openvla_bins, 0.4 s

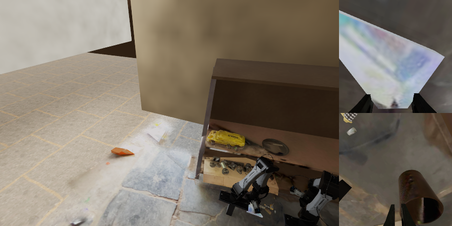R 1014 706 1278, -1 85 53, 84 -28 47, 11. L 675 761 1401, -1 85 53, -100 -1 0, 52. Camera 1417, 0 -85 -53

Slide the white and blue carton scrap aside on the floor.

82 141 141 128 197 183 27 127 130 129 128 128 129 28
